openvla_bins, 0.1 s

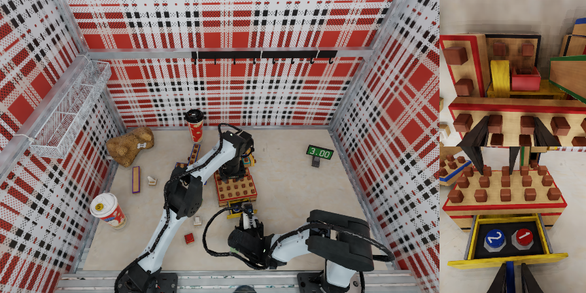R 97 277 881, -12 -37 92, 99 -12 8, 16. L 47 142 951, 0 64 77, 98 -13 11, 45. Camera 899, -1 -64 -77

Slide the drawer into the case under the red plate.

127 125 131 128 128 128 41 128 128 128 128 128 128 86
